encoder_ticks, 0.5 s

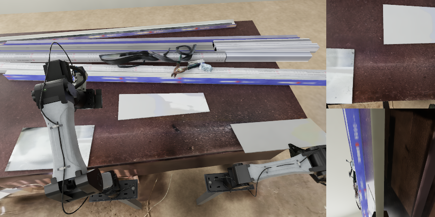R joints -91 144 88 -58 -69 -23, 151 -628 65, 93 13 -33, -33 0 -94, 4. L joints 13 76 98 -83 7 11, 276 303 395, 49 -1 -87, 0 -100 1, 92. Camera -142 37 970, 53 -3 -84, -7 -100 -1
1013,3688,3052,1387,1265,1788,4,2195,2917,3167,1103,2125,2173,92

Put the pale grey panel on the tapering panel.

1047,3540,3032,1329,1276,1865,0,2195,2917,3167,1103,2125,2173,92
